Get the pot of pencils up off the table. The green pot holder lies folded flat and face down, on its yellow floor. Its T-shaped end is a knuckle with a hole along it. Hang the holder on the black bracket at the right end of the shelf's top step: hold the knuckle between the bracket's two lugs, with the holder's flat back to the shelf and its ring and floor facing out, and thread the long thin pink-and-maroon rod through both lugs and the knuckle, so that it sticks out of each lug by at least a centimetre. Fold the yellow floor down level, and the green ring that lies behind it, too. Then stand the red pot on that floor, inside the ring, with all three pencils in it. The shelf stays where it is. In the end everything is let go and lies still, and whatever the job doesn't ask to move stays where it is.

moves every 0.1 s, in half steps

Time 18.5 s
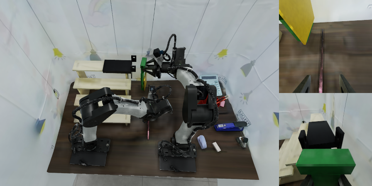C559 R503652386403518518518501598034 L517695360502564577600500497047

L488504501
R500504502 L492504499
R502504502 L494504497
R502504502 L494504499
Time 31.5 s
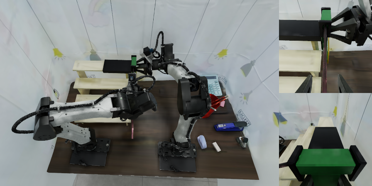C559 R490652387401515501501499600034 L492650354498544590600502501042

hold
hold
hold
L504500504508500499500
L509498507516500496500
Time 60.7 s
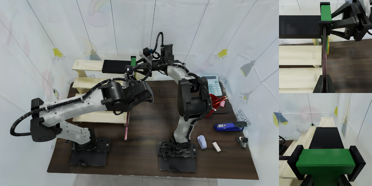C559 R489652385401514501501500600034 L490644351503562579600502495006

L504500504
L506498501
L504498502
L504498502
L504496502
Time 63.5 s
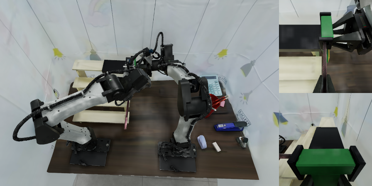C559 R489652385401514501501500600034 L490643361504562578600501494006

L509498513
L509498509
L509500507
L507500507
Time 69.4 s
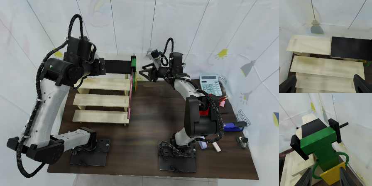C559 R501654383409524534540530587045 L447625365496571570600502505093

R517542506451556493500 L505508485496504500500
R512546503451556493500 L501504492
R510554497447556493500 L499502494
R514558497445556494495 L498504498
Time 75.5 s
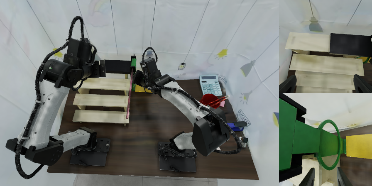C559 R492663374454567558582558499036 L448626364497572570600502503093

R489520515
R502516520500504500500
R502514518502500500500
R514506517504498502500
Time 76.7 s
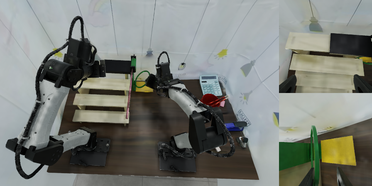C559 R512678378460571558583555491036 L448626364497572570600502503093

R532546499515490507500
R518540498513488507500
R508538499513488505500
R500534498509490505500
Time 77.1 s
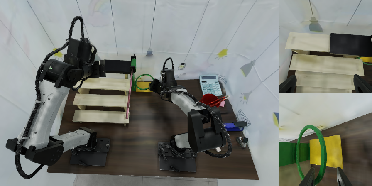C559 R517686378459570559583556492036 L448626364497572570600502503093

R498536496504490504500
R498524496504492504500
R498512496504492504500
R498504496504492504500
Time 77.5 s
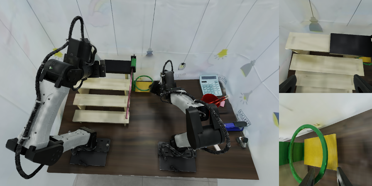C559 R517689377459570558583556492036 L448626364497572570600502503093

R496502496504492504500
R496502496504492504500
R496502496504492504500
R498502496504494504500
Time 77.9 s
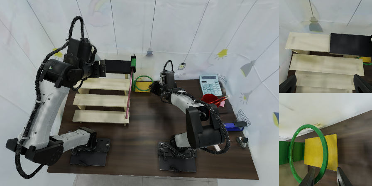C559 R517690377457569559582556494036 L448626364497572570600502503093

R498502496
R498502496
hold
hold
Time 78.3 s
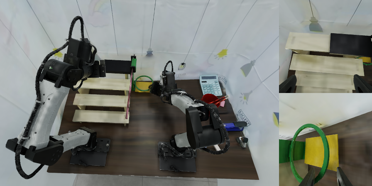C559 R517690377455568559582557497036 L448626364497572570600502503093

hold
hold
R516484482490510499500
R531466467482518498500
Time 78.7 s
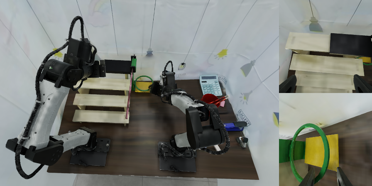C559 R517689376455568558582557496036 L448626364497572570600502503093

R541452450478532498500
R548444443476546498500
R548446443476556498500
R551452445476562496500
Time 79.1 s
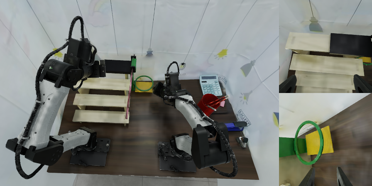C559 R522682368464573559579557478036 L448626364497572570600502503093

R546458441474562497500
R550458439475564494500
R554456438475566494500
R556452438477568494500
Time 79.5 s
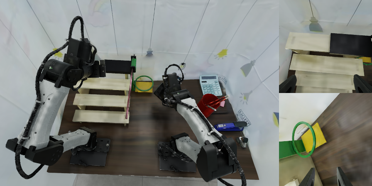C559 R526676360478579557571553453036 L448626364497572570600502503093

R558452436479568494500
R558454434479568494500
R558454434479566492495
R558452434479566492495
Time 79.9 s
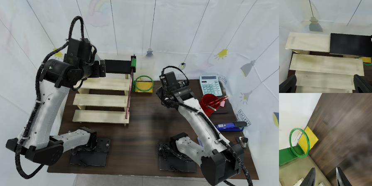C559 R530670352492585552556547432033 L448626364497572570600502503093

R560454440481562492500
R564458441481560492500
R571470451479560490500
R574476458479558490500
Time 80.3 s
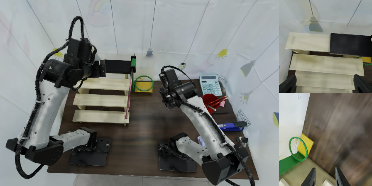C559 R535664347502589546537542417032 L448626364497572570600502503093

R583486467477560490500
R592490473477560488500
R596492476477558488500
R594492476477556488500
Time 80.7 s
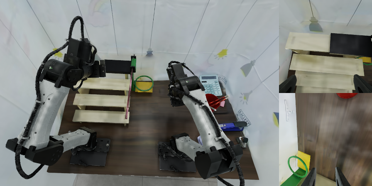C559 R546664346514593534512533406032 L448626364497572570600502503093

R592492475477556490500
R588492475477554490500
R586492473475554492500
R584492471473554493500
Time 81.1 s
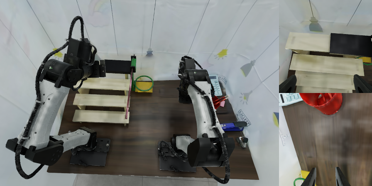C559 R559665346521596521486524404032 L448626364497572570600502503093

R581492470473554493500
R579492468471554493500
R579490466471554493500
R579490466469554493500
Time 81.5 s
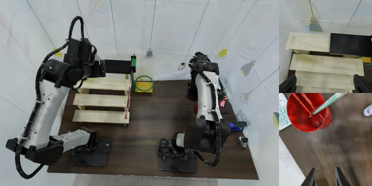C559 R571666346523597506461515409032 L448626364497572570600502503093

R577490462467554493500
R576488460465554491500
R577488462467550493500
R577488466467548493500
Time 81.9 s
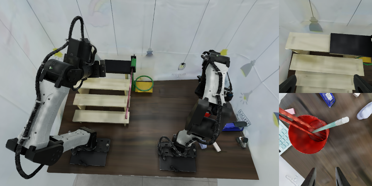C559 R583667347521597491438506421032 L448626364497572570600502503093

R553486465473534493500
R526486463475520492500
R506484459479510492500
R502482462479506494500
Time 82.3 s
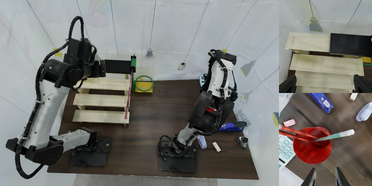C559 R588667347520597486431504428032 L448626364497572570600502503093

R502482464481506494500
R502482464481506494500
R503484466481504494500
R499490470484502498500
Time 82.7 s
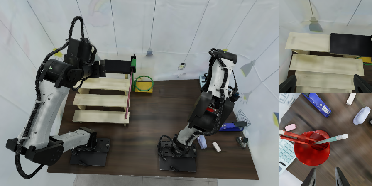C559 R589665344522596482429503429032 L448626364497572570600502503093

R498496478488500499500
R495498486492500501500
R495500490
R495500494
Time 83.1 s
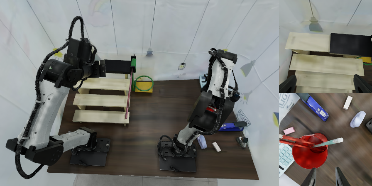C559 R589665343523595479429501430032 L448626364497572570600502503093

R495500494
R495500494
R495500494
R495500494
R495500494
R495500494
R495500494
R495500494
R495500494
R500520500500506502500
R505542508502512500500
R504568502500516502500
R506588503500520502500
R512584517508516499500
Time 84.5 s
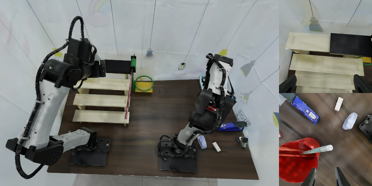C559 R586673338518593468426492433032 L448626364497572570600502503093

R517572532516512494500
R520560538519510494500
R520556536519508494500
R518548534518506494491
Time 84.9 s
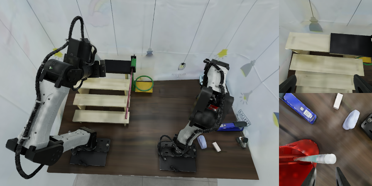C559 R586679337517593466425490435030 L448626364497572570600502503093

R517540532518506494491
R518530534519506494483
R518524534519506494487
R517522532518506494493
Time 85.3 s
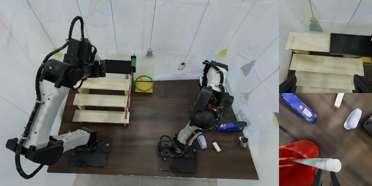C559 R586681337517593467425491435011 L448626364497572570600502503093

R517522532518506494500
R517522532518506494500
R515520531518506496500
R513514529516504496489
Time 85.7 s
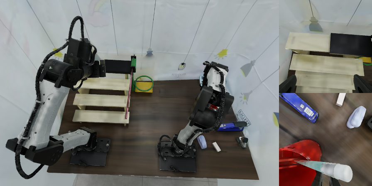C559 R587683338518594469423493436007 L448626364497572570600502503093

R509510525512502497489
R506506519508500497500
R503504512
R501500506
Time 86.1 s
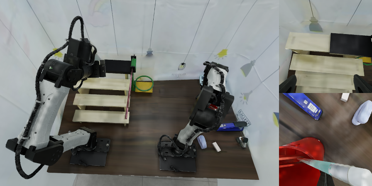C559 R588684341518594473423497437000 L448626364497572570600502503093

hold
R491472491496500502500
R484442480490500505500
R481414490494494505500
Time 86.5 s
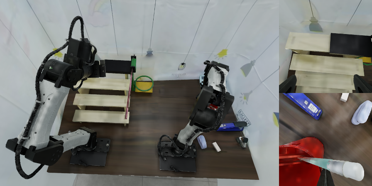C559 R588681341518595473422497437000 L448626364497572570600502503093

R482394500500488504500
R469406509503472506500
R457422512503458508500
R449442513503446510500
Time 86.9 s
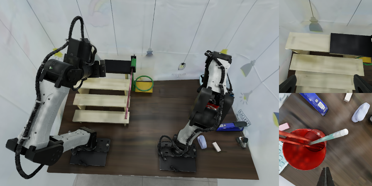C559 R586671346520596479430499429000 L448626364497572570600502503093

R449448513505442510500
R451450515509440507500
R452450519511438507500
R452452521513438507500
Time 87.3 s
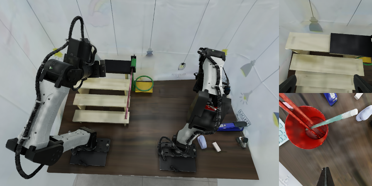C559 R578667351520597487452498412000 L448626364497572570600502503093

R454452525515438507500
R457452529517438506500
R457452532519436506500
R457452536521436506500
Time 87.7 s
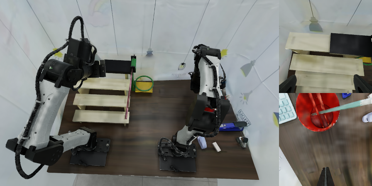C559 R572665354518598495478499403000 L448626364497572570600502503093

R456452541523436506500
R456450543525436506500
R456450545525436506500
R454450545527436505500
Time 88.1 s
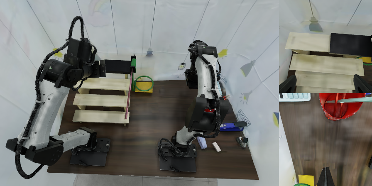C559 R565662359513599504505503400000 L448626364497572570600502503093

R450450545527436505500
R446452546529436505500
R445452548529436507500
R441454548529436507500
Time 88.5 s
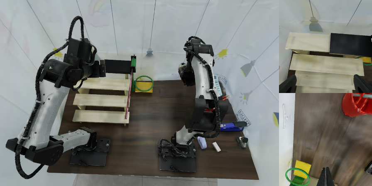C559 R558661364506599512532510406000 L448626364497572570600502503093

R437456549529436507500
R431460549529436507500
R429464551529434507500
R429466553529436507500
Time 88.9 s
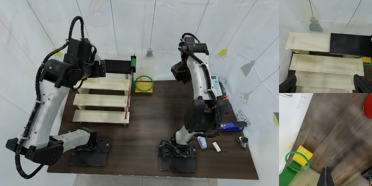C559 R548659369497598519557517420000 L448626364497572570600502503093

R429466555527436509500
R427470558527436509500
R427474558525436510500
R427476556525444508500
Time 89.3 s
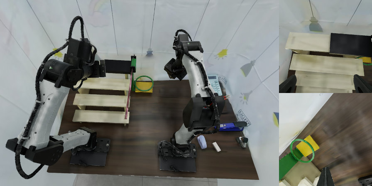C559 R539659374487597522575524439000 L448626364497572570600502503093

R429476557525450508500
R433480549523464506500
R436486539521474506500
R441490528517482504500
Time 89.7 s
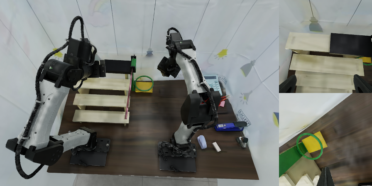C559 R530659378482595524584528453000 L448626364497572570600502503093

R444496522515486505500
R462498518510490503500
R476498517508494503500
R487494515508498503500
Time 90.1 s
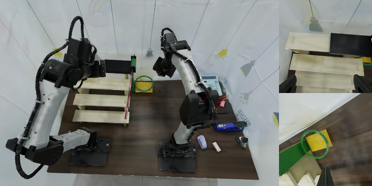C559 R525660378480595525586529457000 L448626364497572570600502503093

R491492515508498503500
R491492513508498503500
R491490513508498503500
R491492511506498503500
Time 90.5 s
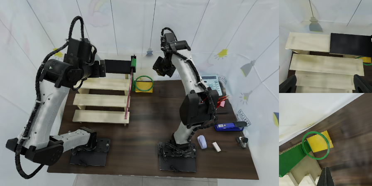C559 R525660380480594526585530458000 L448626364497572570600502503093

R493492507
R494494505
R496494502
R496496500
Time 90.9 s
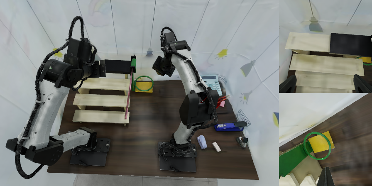C559 R524659380479594527585531458000 L448626364497572570600502503093

R498496500
R498496500
R500496502
R500496502
R500496502
R500496502
hold
R500496502
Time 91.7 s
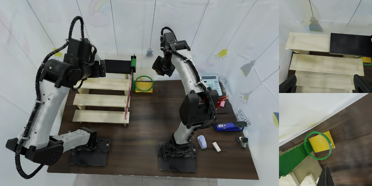C559 R524659380479594527585532459000 L448626364497572570600502503093

hold
hold
hold
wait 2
R531504485499502492514
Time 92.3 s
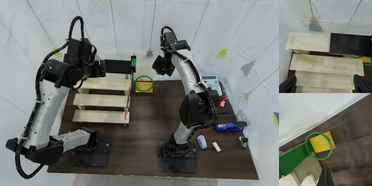C559 R524659381479594528585532459001 L448626364497572570600502503093

R559506472499502486507
R600508454496506480507
R632506436496510476500
R649498427497514472509
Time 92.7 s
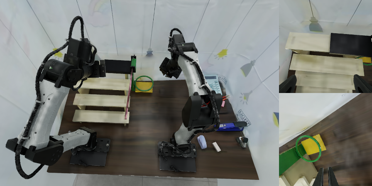C559 R536660377484595528584528454010 L448626364497572570600502503093

R651498420497512470507
R647502419495510468510
R647508419491508469506
R643510419491508469509
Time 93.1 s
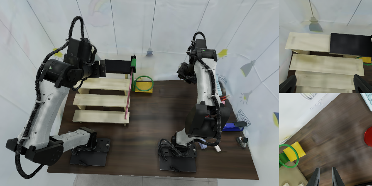C559 R559659369496596529582520446022 L448626364497572570600502503093

R640510417491506471506
R636510414491504473506
R634510416491502473500
R632510416493502475500
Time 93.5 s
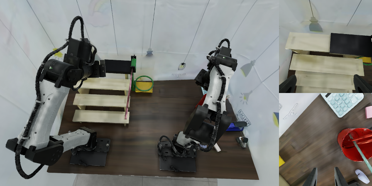C559 R581661358507596527578511439028 L448626364497572570600502503093

R630512418494500477500
R633512424498504476500
R632512430500506476500
R595536448500502482500
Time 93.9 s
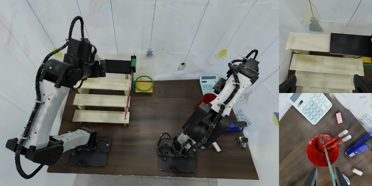C559 R603662347517595525573505432028 L448626364497572570600502503093

R563562465497498486500
R522582478493494495500
R502584484494494499500
R503554488
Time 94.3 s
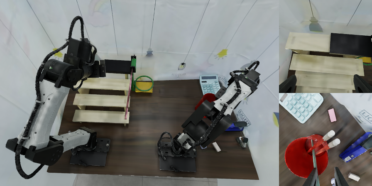C559 R606674343516596522574503433028 L448626364497572570600502503093

R505526493
R510506497501498492500
R507504493
R503506490
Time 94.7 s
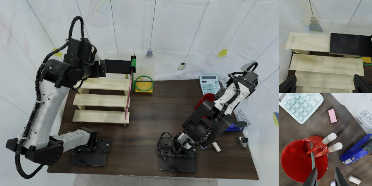C559 R606675343518596523574503433028 L448626364497572570600502503093

R501506488
R501504490
R501498492
R502494496
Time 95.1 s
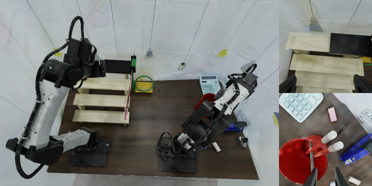C559 R606676343517596523575502434028 L448626364497572570600502503093

R502494496
R502498496
R502502496
hold
